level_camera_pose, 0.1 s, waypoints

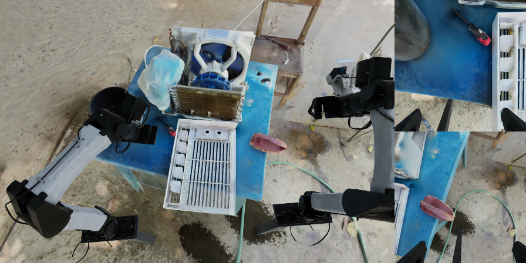R 414 575 415, -3 88 48, 100 0 6, 95. L -222 677 383, 3 92 39, 99 1 -11, 90. Camera 882, -2 86 51, 100 3 0
R604644354497588548600500506095 L444669346503592539599501489090

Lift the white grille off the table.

L452674342500591541600501497090
